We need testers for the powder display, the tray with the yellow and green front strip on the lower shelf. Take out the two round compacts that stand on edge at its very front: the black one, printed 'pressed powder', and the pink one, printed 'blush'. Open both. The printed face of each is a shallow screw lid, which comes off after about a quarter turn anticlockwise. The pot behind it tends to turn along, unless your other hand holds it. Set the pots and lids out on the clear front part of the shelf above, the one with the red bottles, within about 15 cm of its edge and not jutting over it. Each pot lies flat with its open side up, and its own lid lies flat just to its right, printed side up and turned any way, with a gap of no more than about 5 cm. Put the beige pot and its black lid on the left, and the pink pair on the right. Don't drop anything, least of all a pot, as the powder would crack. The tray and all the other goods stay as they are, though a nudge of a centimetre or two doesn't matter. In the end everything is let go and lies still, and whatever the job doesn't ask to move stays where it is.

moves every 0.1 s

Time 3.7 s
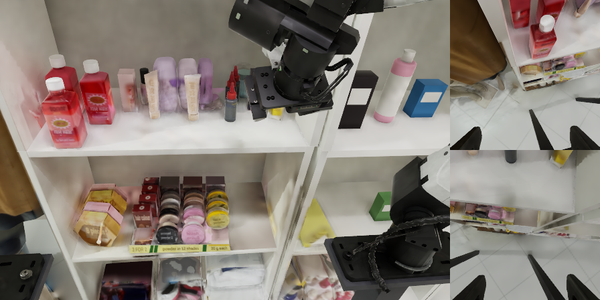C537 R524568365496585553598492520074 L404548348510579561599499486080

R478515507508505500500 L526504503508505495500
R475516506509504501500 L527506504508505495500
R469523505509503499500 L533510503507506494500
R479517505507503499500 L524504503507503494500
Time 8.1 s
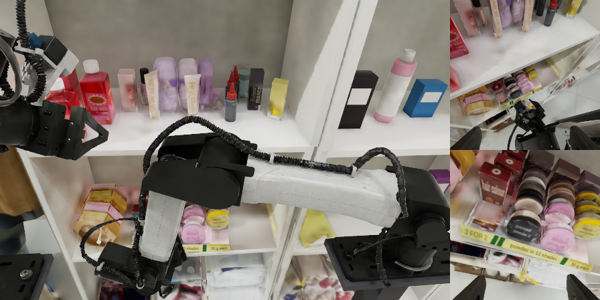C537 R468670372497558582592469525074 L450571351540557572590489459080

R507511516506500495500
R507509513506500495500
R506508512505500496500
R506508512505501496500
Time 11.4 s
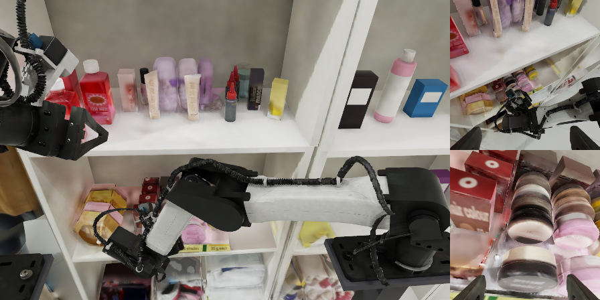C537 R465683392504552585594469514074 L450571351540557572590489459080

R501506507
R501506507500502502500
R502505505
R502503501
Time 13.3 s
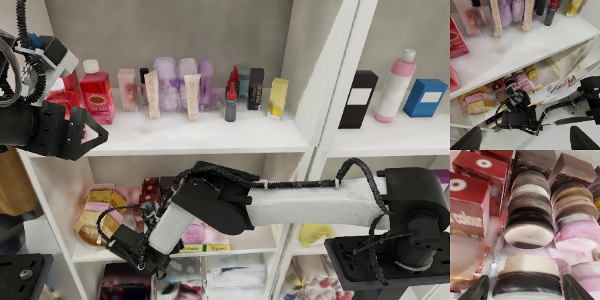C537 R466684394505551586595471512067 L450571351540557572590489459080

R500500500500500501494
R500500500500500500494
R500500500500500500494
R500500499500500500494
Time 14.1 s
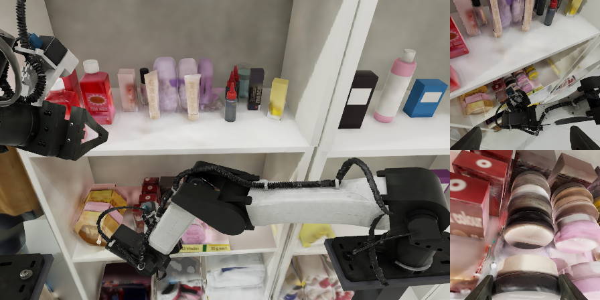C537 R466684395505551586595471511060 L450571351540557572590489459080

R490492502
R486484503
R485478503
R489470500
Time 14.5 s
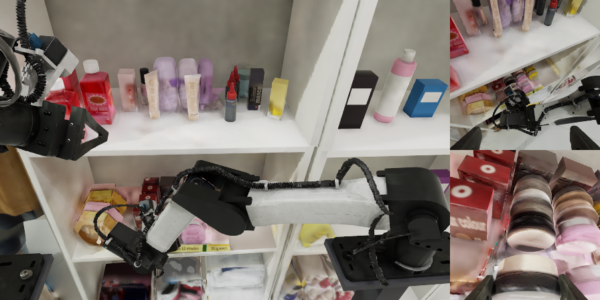C537 R465683395506552585595469511060 L450571351540557572590489459080

R487458499
R484445492501501504500
R476435486502500507500
R473442488503500509500
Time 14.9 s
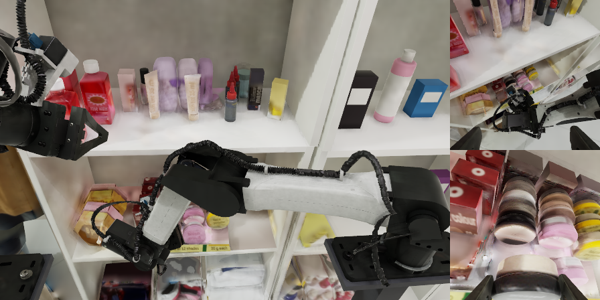C537 R467675391509554584593466512060 L450571351540557572590489459080

R478453479503500508500
R489464472502501507500
R500469464501501504500
R498471473502501503500
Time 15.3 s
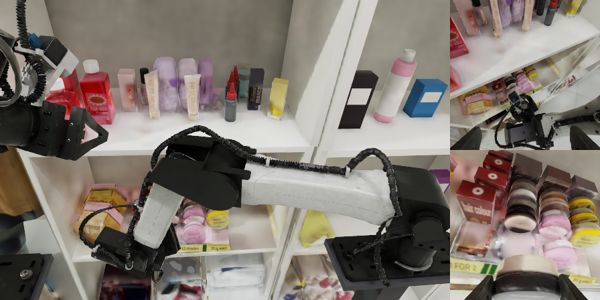C537 R467670381506555583594468514060 L450571351540557572590489459080

R497463477498501506500
R500455479494501508500
R503452477490500509500
R500451478485499513500 L511500494504502501500
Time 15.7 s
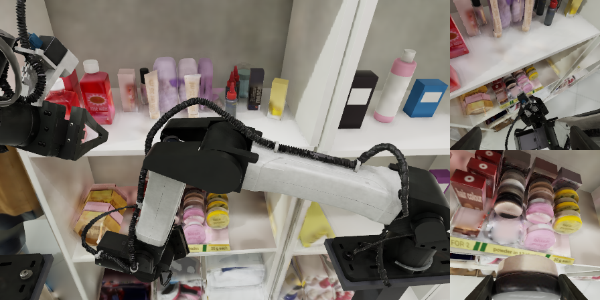C537 R474662373507561579594469515060 L450571350540557572590489458080

R500453476481497515500 L522501489508504502500
R494465483485497514500 L519501492508502502500
R492466484483497515500 L515498499511496501500
R495466483480497516500 L516494502514492500500
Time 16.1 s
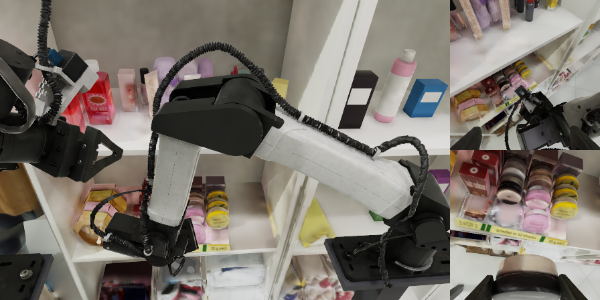C537 R479654367501574568595478522060 L458573344546555570585496447080

R497469486484497512500 L515493501512494499500
R495465487483496514500 L517493502514494498500
R495463486480495515500 L518490503516493496500
R498468488484495512500 L517491501513495497500
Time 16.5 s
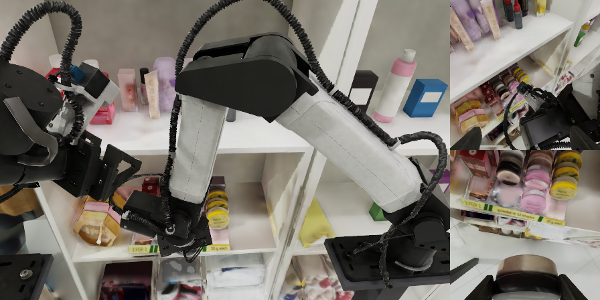C537 R484647362496584555596488525060 L464574342546550573583504444080

R497464488482495512500 L520490499513495497500
R497462486480493513500 L522488498515495495500
R507457483476492513500 L530490493517498496500
R507452484475492514500 L532490492517499496500
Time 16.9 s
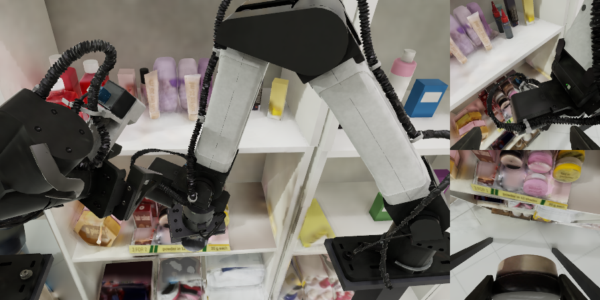C537 R489636359487593535596503527060 L474575337548542577580515442080

R507452483474491514500 L532488493518498496500
R510453480473489512500 L532486491518499496500
R507468481480490508500 L522484495514498495500
R510468480479489507500 L524481495514499494500
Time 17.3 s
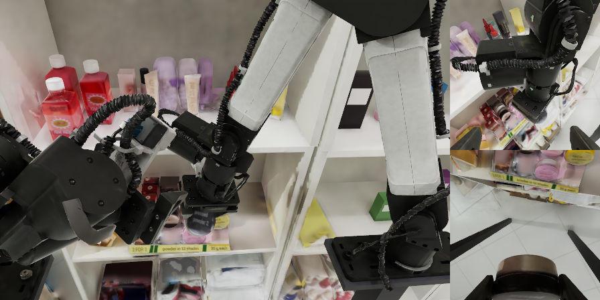C537 R492625359476596517595519526060 L482577334550535580577525441080

R514466479477489508500 L528481493515500495500
R512469481481490507500 L524485493513500497500
R512462485480491509500 L527487495513500496500
R513459483478489509500 L531485496513500495500
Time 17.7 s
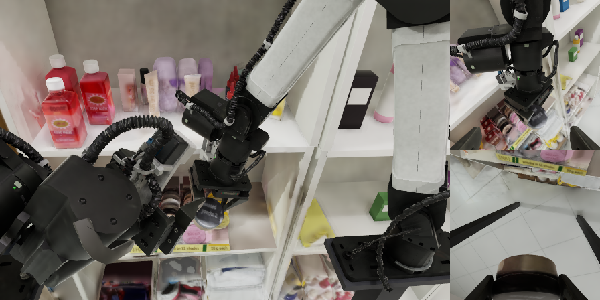C537 R497617357471596497593528525060 L490577331553525581574533442080

R510464482481490508500 L527488497511500496500
R508457486480490510500 L526491503509500495500
R505451487479490513500 L527493509508499493500
R501455488482490513500 L523496509507499494500
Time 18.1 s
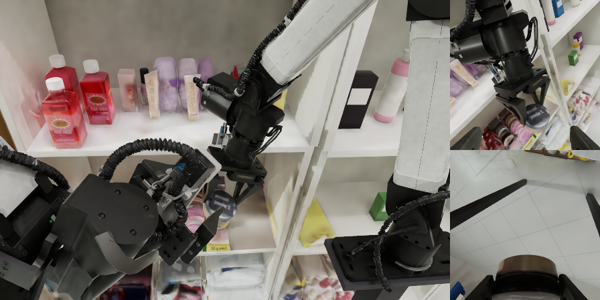C537 R502609356468592479591536522060 L496580332554519582572540443080

R504453489482491513500 L520498513504499494500
R505454485482490512500 L519496514502500492500
R505453485481491512500 L518501515501501493500
R502461487486493511500 L515501510501502495500
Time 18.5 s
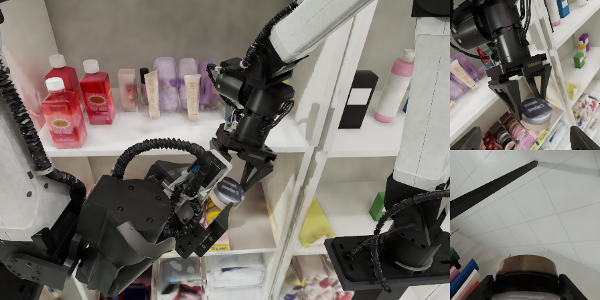C537 R505601356465586464588544519060 L499583337552516584574540446080

R502464487487493511500 L514499507500502495500
R502466486488494511500 L514498506500502495500
R501466489489495511500 L513502507500501496500
R500468491490496510500 L511504507
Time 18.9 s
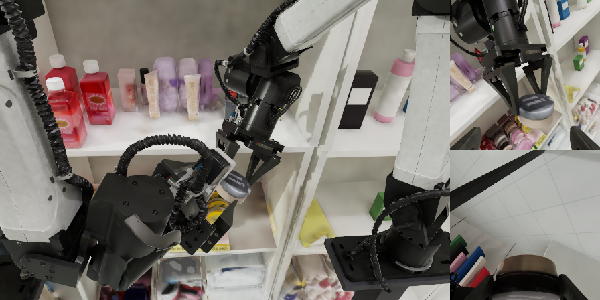C537 R508596355463582456586548517060 L501584339553515583575538446080

R498470490491496510500 L511502506
R498471490491496510500 L510501506501501497500
R499473491491497509500 L510501506
R499474491491497509500 L510503506
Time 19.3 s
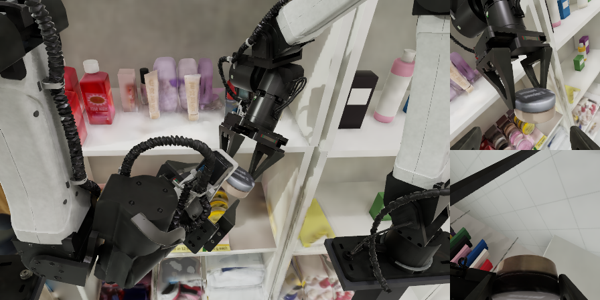C537 R509592354462579451584551517060 L501586341553515583575538446080

R498476492492497508500 L509501505
R497480491493498508500 L509499503
R496483491493498507500 L507498501
R496485492494499507500 L507499501
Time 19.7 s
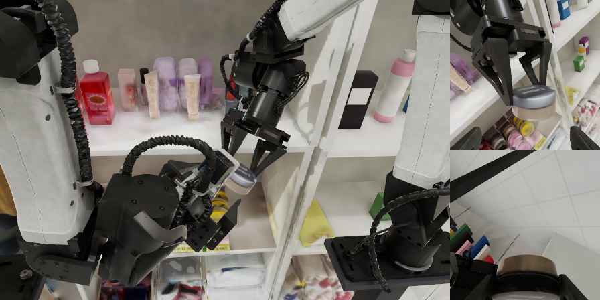C537 R509590354462577449583553517060 L502586341553515583575538445080

R495485493494499507500 L506499501
R495486494495499507500 L506499501
R495488495496500506500 L505500501
R496491496497500504500 L503500501
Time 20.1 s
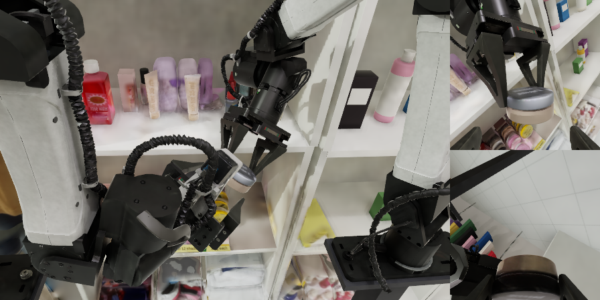C537 R509588353460574446581556516060 L503586342554514583575537445080

R497493497498500503500
R498495499
R499497500
hold
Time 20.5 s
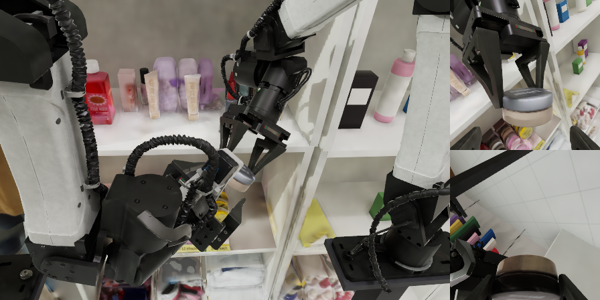C537 R508587352458571444580558514060 L504586342554513583575537445080

hold
hold
L504503507
L507506512
L507506512
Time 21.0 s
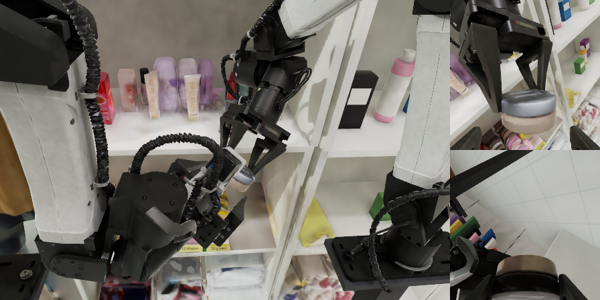C537 R508587352458571444580558514060 L505587344553514584576537446080

L507504509
L507503506
L507503506
L505502505
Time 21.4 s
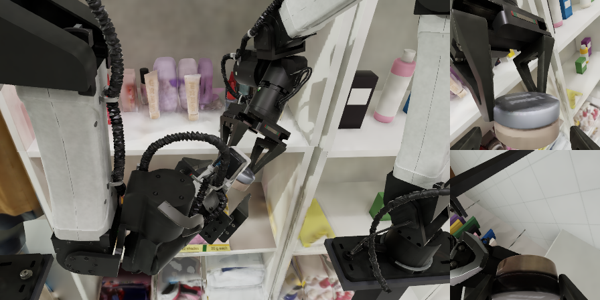C537 R508586352458572444580558514060 L506589347553514584575537446080

L504502504
L504501505
L504503506
L504503506
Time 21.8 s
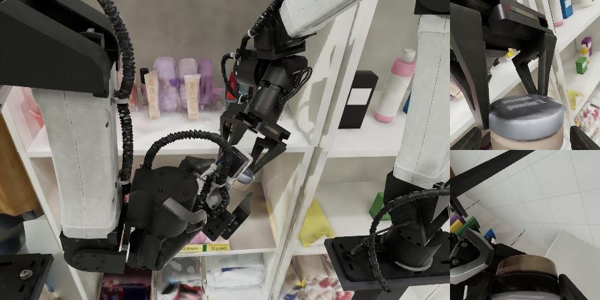C537 R508586352458572444580559514060 L507590350553514584575537446080

L503502503
L503500500
L502499499
L501498499
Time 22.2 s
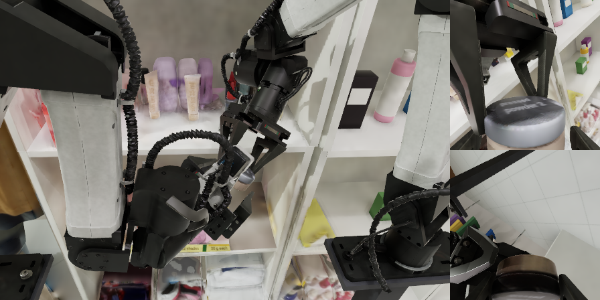C537 R508586352458572444580559514060 L508590350554514583575537445080

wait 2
L500499499500501500495
L500499499500501500495
L500499499500500500492
L499499499500500500492
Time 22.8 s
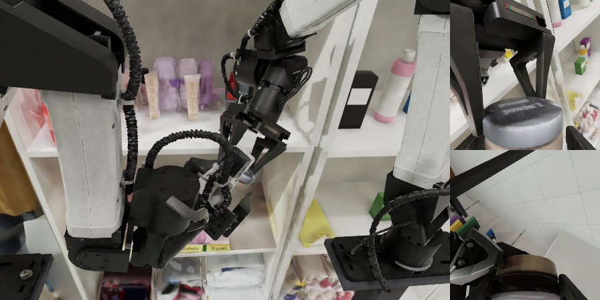C537 R508586352458572444580558514060 L508590350554514583575537445071

L499500500500500500492
L499500500500500500492
L499500500500500500492
L499500500500500500492
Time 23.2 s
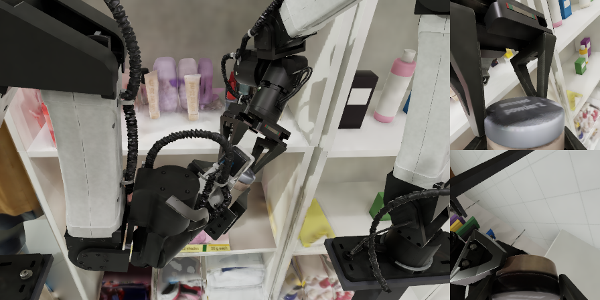C537 R508586352458572445580558515060 L508590350554514583575537445061

L499500499500500500492
L499500499500500500495
L499500499500500500495
R499500500505493502500 L499500500500500500506
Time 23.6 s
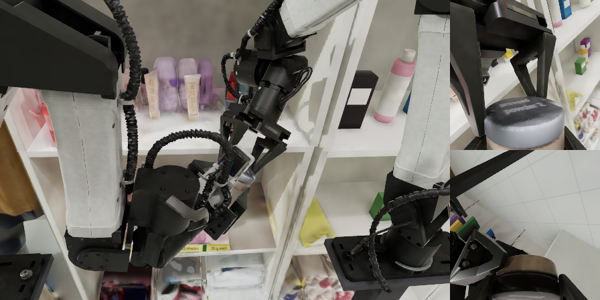C537 R508586352458572445580558515060 L508590350554514583575537445061

R498500500509487504500
R498499500514481505500
R498499501517476507500
R499499499518473507500
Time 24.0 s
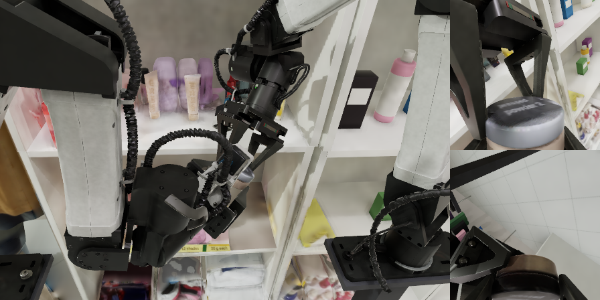C537 R507586352462575446575559529060 L508590351553513583575537446061

R500500499519472507500
R500500499519472507500
R501500498519472507500
R501500498518473507500
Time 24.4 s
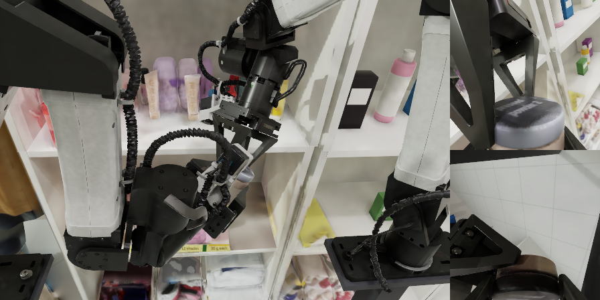C537 R507585352469581451561557555060 L508590351554513583575537446061

R501500499518473507500
R501500499518473507500
R500500499518473507500
R500500499518473507500
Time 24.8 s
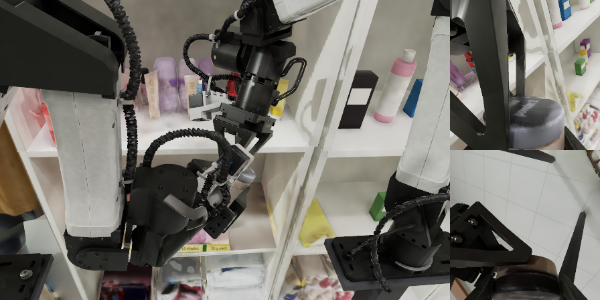C537 R507584350474587457542550576060 L508590350555513583575537445061

R500500499518474507500
R500500499518474507500
R501501499518474507500 L499502501
R502501499518473508500 L499503500
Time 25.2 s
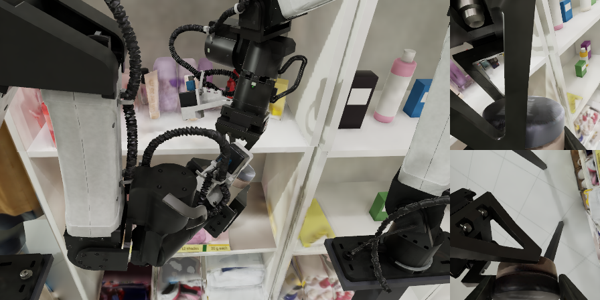C537 R506583350477591465524540588060 L508589350554512583576536445061

R504500499518472507500 L499504500
R506499499517473507500 L499504500
R507498500517474506500 L499505500
R508498500514478504500 L499505500
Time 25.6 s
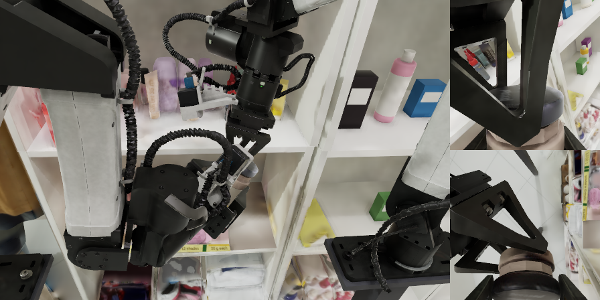C537 R507580350476594475498525597060 L508591350554514583575538445061

R504502499509484502500
R504508498505489500500 L501496500
R504510497502493498500 L502494500500500496500
R503510497502495498500 L502494500500500496500
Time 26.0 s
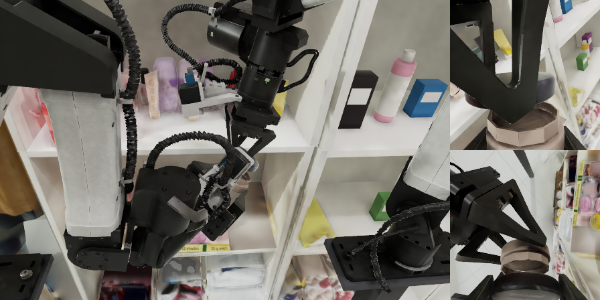C537 R508579350476595479490520598060 L508592350553516583574539445061

R503510497501496498500 L502494500500500496500
R503510496501496498500 L502494500500500497500
R502509497501497499500 L502494500500500497500
R500506499 L502494500500500497500
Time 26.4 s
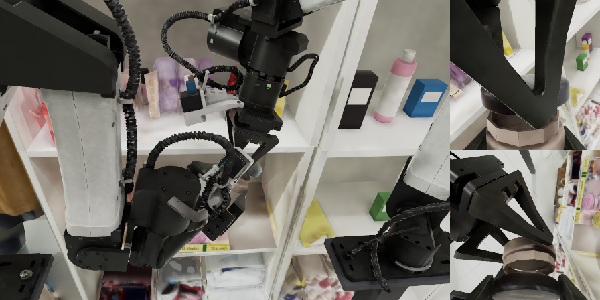C537 R509581349479595478488520597060 L508591350553516583574539445061

R499503501 L502495500
R498501502 L501495500
L501496500
L501497500
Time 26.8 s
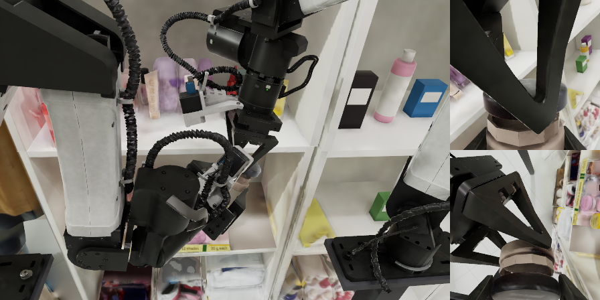C537 R509581349478595479487518597060 L508591350554515583575538445061

L501497500
L501498500
L501498500
L501498500
L501498500
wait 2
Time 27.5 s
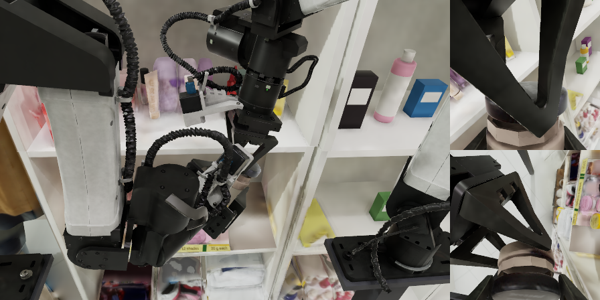C537 R509582349478595479487518597060 L508590350554514583575537445061

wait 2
R510492503
R519483507500499499500
R531484512501496498500
R541485515503494497500
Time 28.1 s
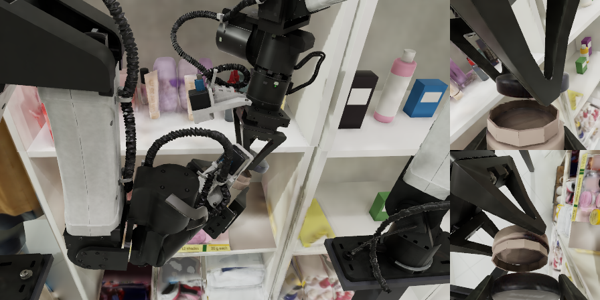C537 R512581351479595479487519597060 L508590350554514583575537445061

R544488514504491497500
R537493510505487496500 L488499509497497499500
R531498506505485493500 L475498518494493498500
R526501504505484492500 L466499522492492497500
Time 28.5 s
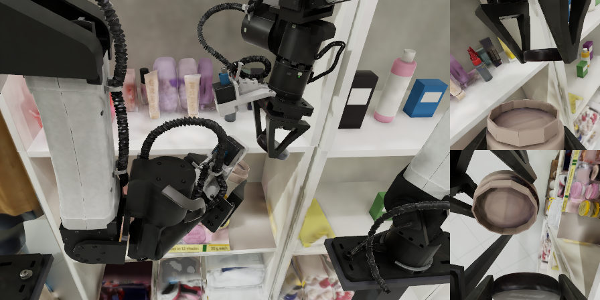C537 R522580358483597484478512597060 L505587353552514585578532447061

R519502503506484491500 L458505526490490499500
R514503503506485491500 L458510525488491501500
R510504503506485490500 L459512523488492502500
R507505503506485490500 L459512522487492501500
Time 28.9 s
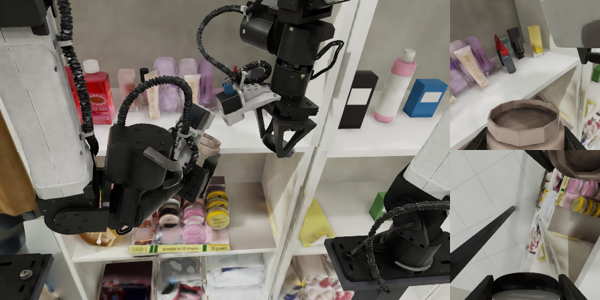C537 R525581360490599489467507594059 L495584362543517588586523454061

R504505504506485490500 L459516521486492502500
R502504506507486491500 L460517520486493503500
R500503509507486492500 L459517520486493503500
R498502511508486493500 L459519519485493503500
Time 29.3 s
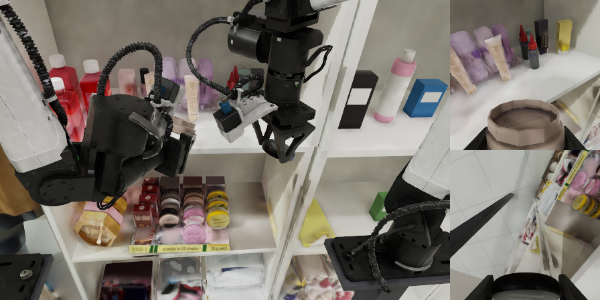C537 R526584359501600493452507588059 L481581372534524591592513463061

R496501513509486493500 L460520517485494503500
R494500514510486494500 L460521516484494503500
R493500515510486494500 L460521516483494503500
R493499516511486495500 L461521515483494502500
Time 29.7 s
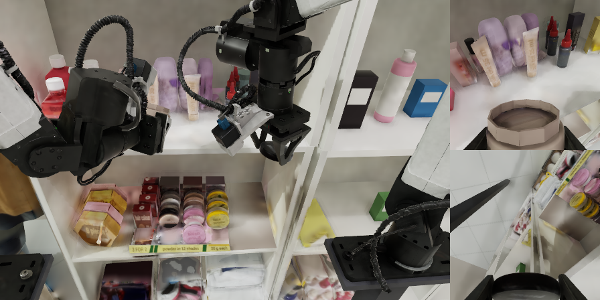C537 R525586361509600500441505580059 L468581381525532591596506472061

R493499517511486495500 L467523519484495502500
R492499517511485494500 L473523524485496501500
R493500516510486494500 L479520527486496500500
R493500515510486493500 L491525530489499500500
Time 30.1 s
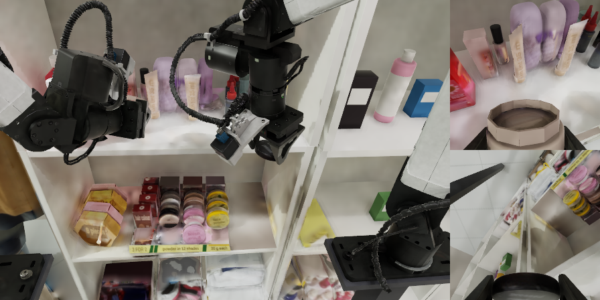C537 R524588363514599509430503571059 L458583390518541590598501480061

R493499515510486494500 L500531528491501501500
R494499514509487495500 L505534525492502502500
R495499513508490496500 L506522522497502500500
R496500513508489495500 L507513520
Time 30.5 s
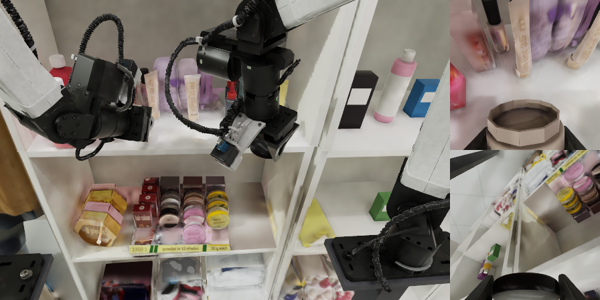C537 R522588366516597518422501563059 L458593396517549585598501480061

R497501512508489494500 L505511516
R497502510508489493500 L504513513
R499502509507490494500 L502512511
R500502508506493494500 L502508510
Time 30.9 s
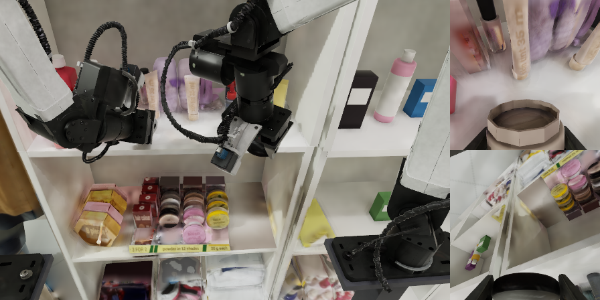C537 R521589368517595525416500555059 L459596399518549585598500480061

R502502506504496495500 L502507508
R503501505503497496500 L501509507
R503500504502498497500 L501511506
R503500503502499497500 L500513505
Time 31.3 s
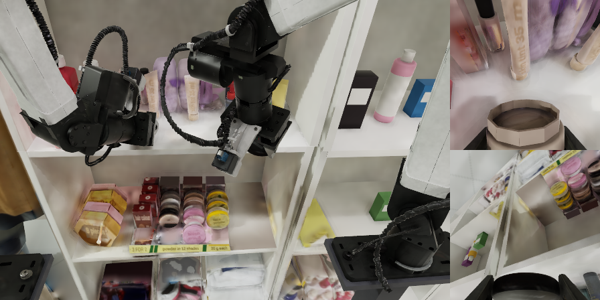C537 R520589368517595527415500553059 L459598400518548586598499480061

R503500502502499497500 L500510505
R503500502 L500507504
R502500501 L500505504
R502501500 L499505504
